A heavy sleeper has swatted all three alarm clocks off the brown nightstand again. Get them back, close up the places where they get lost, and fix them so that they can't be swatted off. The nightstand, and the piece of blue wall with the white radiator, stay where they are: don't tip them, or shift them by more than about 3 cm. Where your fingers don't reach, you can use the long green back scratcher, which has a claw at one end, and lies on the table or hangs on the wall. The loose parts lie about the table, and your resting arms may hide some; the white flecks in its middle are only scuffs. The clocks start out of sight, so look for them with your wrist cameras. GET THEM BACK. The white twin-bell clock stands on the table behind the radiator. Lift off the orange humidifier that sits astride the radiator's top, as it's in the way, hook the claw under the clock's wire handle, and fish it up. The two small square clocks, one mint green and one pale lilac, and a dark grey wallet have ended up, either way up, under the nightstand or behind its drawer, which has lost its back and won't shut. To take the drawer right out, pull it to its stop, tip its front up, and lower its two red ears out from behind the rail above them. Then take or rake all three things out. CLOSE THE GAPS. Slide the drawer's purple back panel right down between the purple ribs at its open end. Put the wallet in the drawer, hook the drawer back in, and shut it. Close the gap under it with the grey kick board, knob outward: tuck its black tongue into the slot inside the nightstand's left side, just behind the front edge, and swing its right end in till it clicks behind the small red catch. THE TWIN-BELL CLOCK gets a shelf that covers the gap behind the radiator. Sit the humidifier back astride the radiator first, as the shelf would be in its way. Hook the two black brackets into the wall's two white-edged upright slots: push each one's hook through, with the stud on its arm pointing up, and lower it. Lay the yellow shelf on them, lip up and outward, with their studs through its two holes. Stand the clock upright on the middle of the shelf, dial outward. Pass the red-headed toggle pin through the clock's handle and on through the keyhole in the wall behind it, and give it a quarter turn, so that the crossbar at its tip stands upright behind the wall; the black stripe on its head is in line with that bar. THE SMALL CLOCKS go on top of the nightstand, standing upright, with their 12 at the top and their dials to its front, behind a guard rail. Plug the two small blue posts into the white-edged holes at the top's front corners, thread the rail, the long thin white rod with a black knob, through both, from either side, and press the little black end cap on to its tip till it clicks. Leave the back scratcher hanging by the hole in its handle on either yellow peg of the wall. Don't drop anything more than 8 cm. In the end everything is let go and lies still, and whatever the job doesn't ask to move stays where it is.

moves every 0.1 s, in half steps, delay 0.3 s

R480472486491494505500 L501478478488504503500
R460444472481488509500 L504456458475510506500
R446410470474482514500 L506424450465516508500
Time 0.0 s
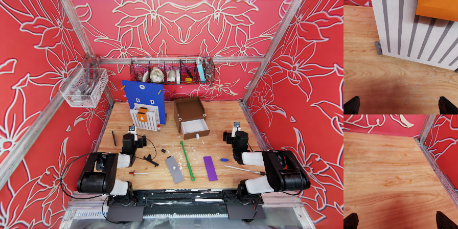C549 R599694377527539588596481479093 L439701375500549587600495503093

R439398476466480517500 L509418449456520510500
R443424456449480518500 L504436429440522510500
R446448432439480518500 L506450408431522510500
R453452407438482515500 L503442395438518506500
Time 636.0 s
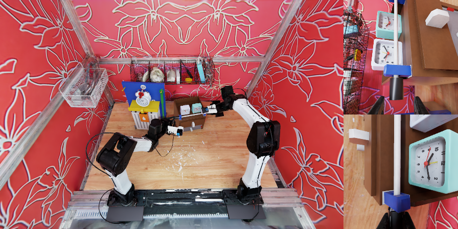C549 R556675402453580539482449584017 L502675389561518577503597474034

L522508510497504496500
L519504507498504495500
L514508502497504496500
L510510498497504496500
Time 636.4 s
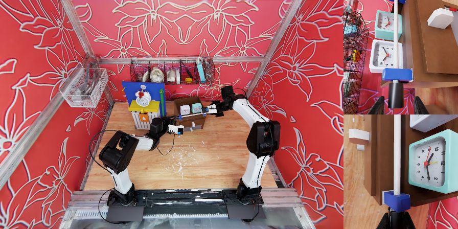C549 R556675402453580539482449584017 L504676391561518577504597474034

L508508497
L508508497
L511508496497504496500
L509508495
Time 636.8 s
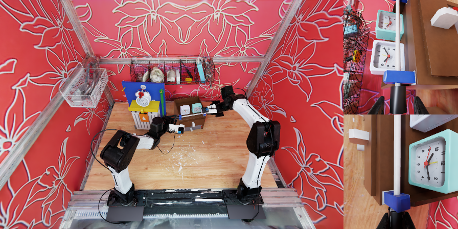C549 R556675402453580539482449584017 L504675392561517577504597475034

L506504496
L505500498
L504500497
hold
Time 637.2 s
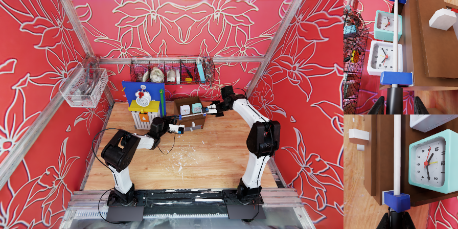C549 R556675402453580539482449584017 L505676392562517576505596474034

hold
hold
hold
L497498501499498502492
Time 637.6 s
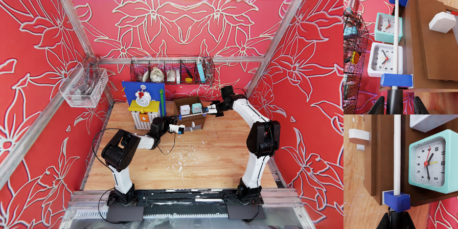C549 R556675402453580539482449584017 L505676392563517576506596473034

L496496505499498502492
L496496505
L496498503
L496498503
L495498502
L496498503
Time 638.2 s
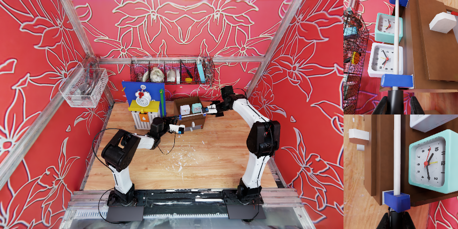C549 R556675402453580539482449584017 L505676392563517576506596474027

L495496502
L495498502
L496498500
hold
hold
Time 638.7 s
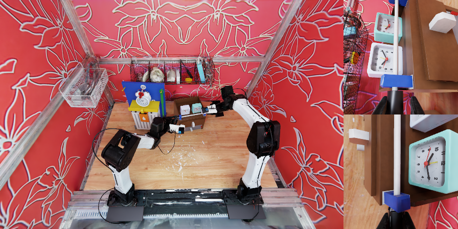C549 R556675402453580539482449584017 L505676392563518576505596473027

hold
hold
hold
L500498500501500498473
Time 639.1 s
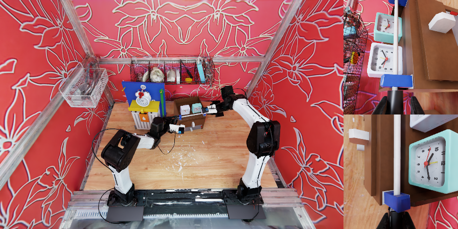C549 R556675402454580539482449584017 L505676392563518576505596473027

L500498500501500498473
L500506500498500499482
L501506498498500499482
L500506500498500499482
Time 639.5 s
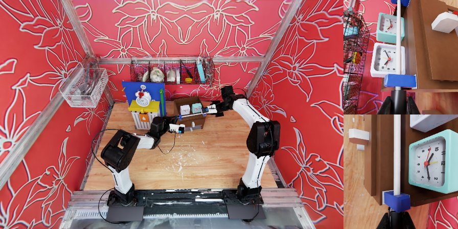C549 R556675402454580539482449584017 L505675392563517576506596474018

L500506500
L498506499
L501506498
L501506498
L500506500
L498506499
L498506499
L500504500
L500504500
L500504500
L500504500
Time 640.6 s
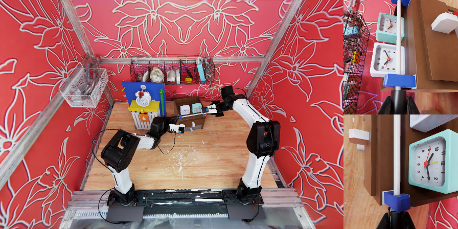C549 R556675402454580539482449584017 L505675392563517576506596473018

L500504500
L500504500
L500504500
L503506499
L503508499
L502508501
L506508501499502502490
L512508499
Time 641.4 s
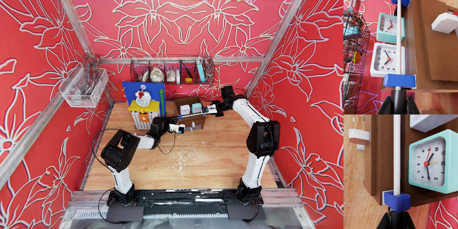C549 R556675402454580539482449584017 L505675392563517576506596474018

L512508499
L511508501
L511508501
L511508501
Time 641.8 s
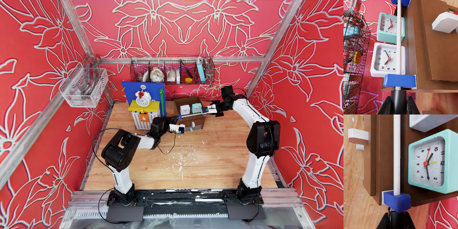C549 R556675402454579539482448584017 L505675392563516576506597475018

L511508501
L511508501
L511508501
L509508500
L509508500
R500498496 L507508499
R500500496 L507508499
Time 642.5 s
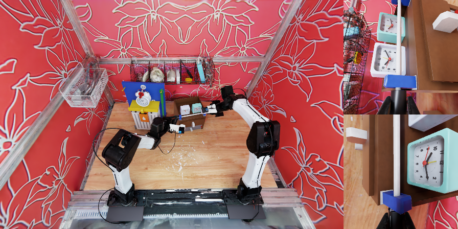C549 R556675403454579540482448583017 L506675393562515577506597476018

R500500496 L507508499
R500500496 L507508499
R500498496 L507508499
R500500496 L507508499
R500500496 L507508499
R500500496 L507508499496504500516
R500500496 L507508499496504500516
R500498496 L507508499496504500514
R500498496 L501494498
R500498496 L502494496
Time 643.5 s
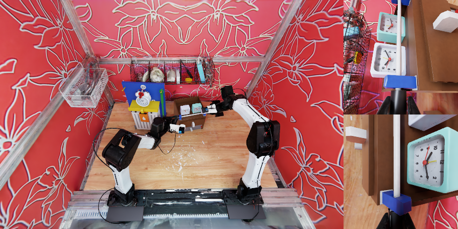C549 R556676403454579540482448583017 L506676393562516576506597475026

R500498496 L501494498
R500498496 L483490483500500500500
R500500496 L470488470502498501500
R500500496 L458486463
L464488472504496500500
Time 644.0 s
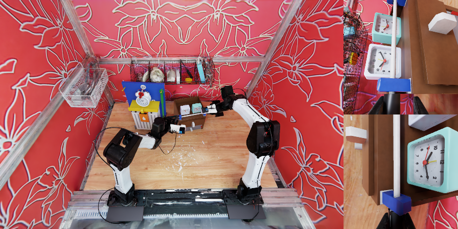C549 R556676403454579540482448583017 L507677393563517576506596473033

L465490479504494500500
L466490484504492500500
L462490482504492500500
L464486487506492501500
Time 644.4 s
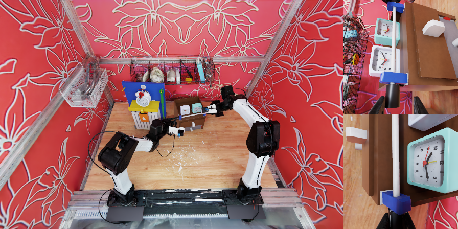C549 R556675403454579540482448583017 L505676388564518574505596472033

L467474491510492498500
L468470492511492496500
L469470490511492496500
L468470492511492496500
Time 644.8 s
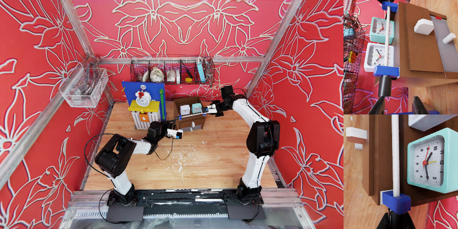C549 R556675403454579540482448583017 L502678384564521574504595470033

L473470496511492496500
L475472502511492496500
L479474503510492498500
L480476504510492498500
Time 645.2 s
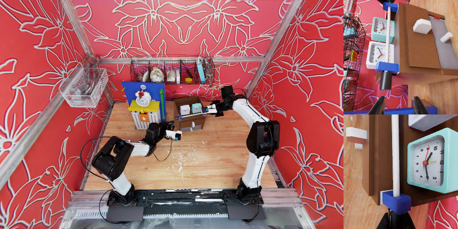C549 R556675403454579540482448583017 L500678382563520575504595470033

L480476506510492498500
L480476506510492498500
L482476505510492498500
L487480505510494498500
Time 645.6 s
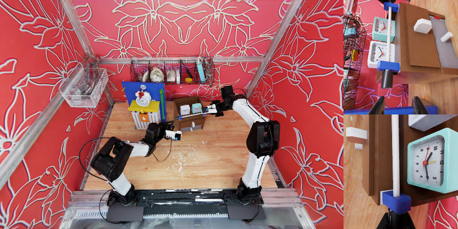C549 R556675403454579540482448583017 L500677381563520575504595470033

L494486504507498499500
L496492503
L499496502
hold
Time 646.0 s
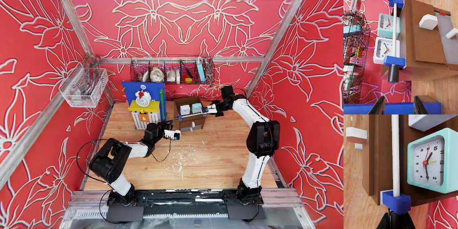C549 R556675403454579540482448583017 L498675382561518577506596473033

hold
hold
R499500497500500500526
R501500498500500500526
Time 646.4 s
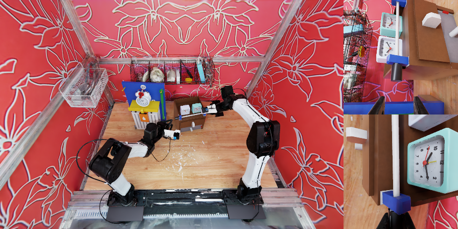C549 R556675403454579540482448583017 L497674382561516577506597475033

R501500498500500500521
R520488518508506497500
R528486524511508496500
R528486524511508496500
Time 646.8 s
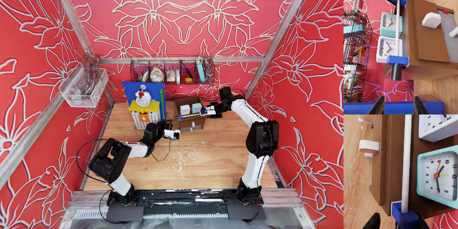C549 R553677399451581534480452585041 L497674382561516577506597475033

R539468516515510496500
R544448505520512496500
R547428489523512498500
R546406477528512498500
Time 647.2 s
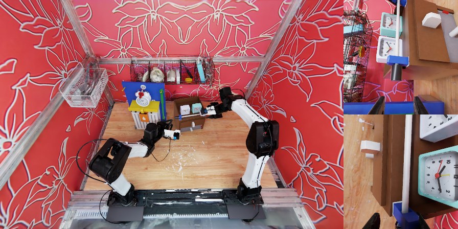C549 R553677399451581533480452586042 L497674382561516577506597475033

R531416486525508498500
R517442497519506498500
R506472505512502497500
R506486507508502497500
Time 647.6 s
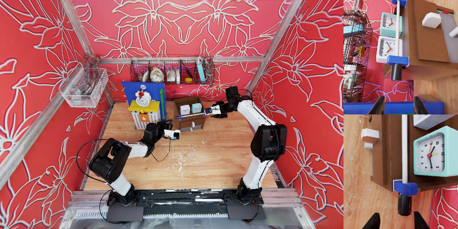C549 R561671397454578541486447584042 L497674382561516577506597475033

R506486507508502497500
R506486507508502497500
R505488504508502497500
R503488504505502498500
R502488501
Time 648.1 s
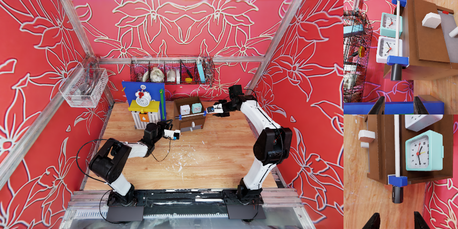C549 R562667397454577545486444582042 L497674382561516577506597475033

R500486500
R500488500
R499492502
R499496502
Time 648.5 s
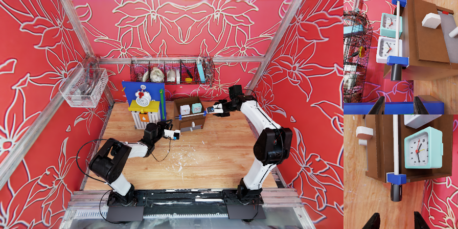C549 R562667397455577546486443581042 L497674382561516577506597475033

hold
hold
R509488486496514505500 L476492491487492494500
R516478470491528509500 L449482481473484487500
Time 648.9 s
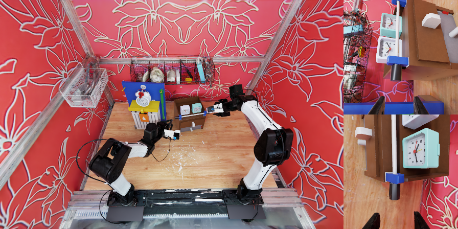C549 R562666397455576547486442580042 L497674382561516577506597475033

R526470455485540513500 L432476484465478481500
R530474446481548517500 L428490488457474478500
R535486444476554518500 L432522495448472480500
R536502442471556520500 L436534499443470480500
R534506441471556520500 L436518499448468478500
